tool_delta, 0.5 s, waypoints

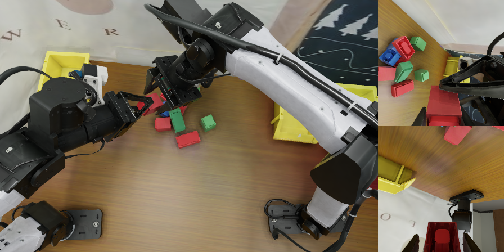R -66 529 205, -60 76 -25, 52 14 -84, 45. L -88 524 191, 67 54 50, 52 -83 19, 31. Camera 728, 1 96 27, 100 -1 0

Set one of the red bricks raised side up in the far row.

R530518449503512499501 L481457492519492511469
